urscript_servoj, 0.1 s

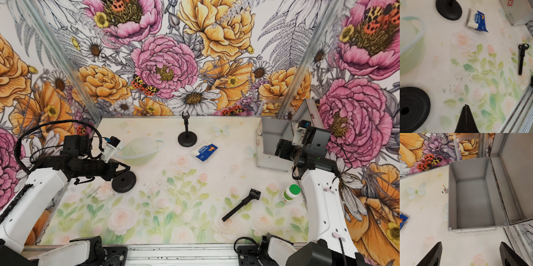R joints -21 69 60 -34 -7 0, 332 -415 238, 73 -16 -66, -28 -96 -8, 71. L joints 5 71 56 -53 40 23, 269 221 192, 36 -62 -70, -53 -75 39, 0. Camera -68 -61 797, 65 -1 -76, -1 -100 0
servoj([-0.3680, 1.1958, 1.0433, -0.5906, -0.1219, -0.0023]) # right
rq_move(66) # right
servoj([0.0948, 1.2307, 0.9825, -0.9304, 0.6985, 0.4011]) # left
rq_move(255) # left

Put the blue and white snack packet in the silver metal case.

servoj([-0.2007, 1.2158, 1.0386, -0.6156, 0.0616, 0.1688]) # right
rq_move(65) # right
